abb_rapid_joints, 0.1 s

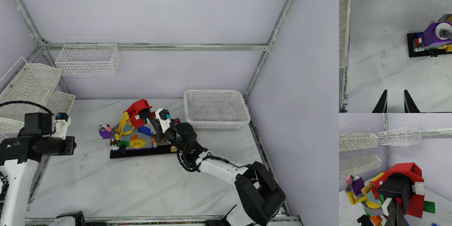R joints 38 88 50 38 -10 1, 362 19 276, 67 74 0, 74 -67 -1, 0. L joints 7 63 79 -75 4 5, 249 324 267, 52 -1 -85, 0 -100 1, 21. Camera -120 -41 891, 65 -2 -76, -2 -100 1
T_ROB_R: MoveAbsJ [38.3,88.3,50.1,38.0,-9.6,0.6], vmax, fine, tool0;
T_ROB_R: g_MoveTo 0.0;
T_ROB_L: MoveAbsJ [6.7,63.4,79.3,-74.6,3.6,5.3], vmax, fine, tool0;
T_ROB_L: g_MoveTo 21.4;

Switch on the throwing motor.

T_ROB_R: MoveAbsJ [38.2,87.9,49.2,38.9,-10.1,0.7], vmax, fine, tool0;
T_ROB_L: g_MoveTo 20.9;
